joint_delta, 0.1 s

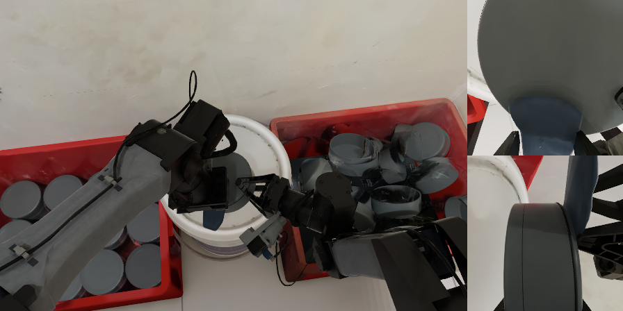R joints 14 97 18 62 -47 -109, 296 -27 94, 45 87 -20, -1 23 97, 43. L joints -31 94 73 -62 11 -33, 257 36 113, 1 -23 -97, 1 -97 23, 45. Camera 60 -4 718, 44 0 -90, -1 -100 0

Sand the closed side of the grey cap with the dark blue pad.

R499502494489502489457 L503477526486484501459
